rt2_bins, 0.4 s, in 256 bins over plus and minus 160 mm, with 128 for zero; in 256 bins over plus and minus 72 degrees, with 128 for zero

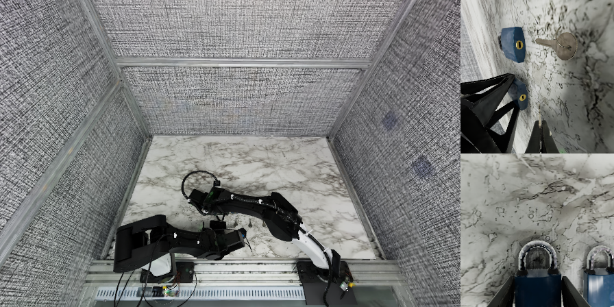R 264 110 20, 40 -10 -91, -1 -99 10, 46. L 186 113 29, 76 1 -65, -65 2 -76, 1. Camera -119 68 887, 64 -1 -77, 0 -100 1

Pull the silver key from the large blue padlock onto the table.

0 128 128 128 128 128 128 72 128 128 128 128 128 128 211
